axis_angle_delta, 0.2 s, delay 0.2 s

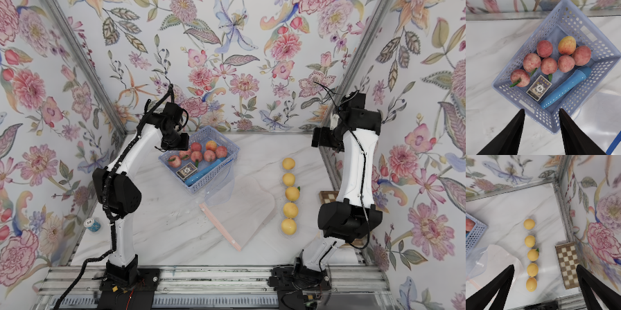R 372 -403 317, 46 -10 -88, -23 -97 0, 92. L 467 163 197, 37 -7 -92, -7 -100 5, 52. Camera -139 -56 880, 64 -1 -77, 0 -100 0

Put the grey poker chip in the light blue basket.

right position: 0.0 0.0 0.0; gripper: 9.2
left position: 0.4 -0.1 1.6; rotation: -0.23 -0.97 0.00 3.1; gripper: 5.2
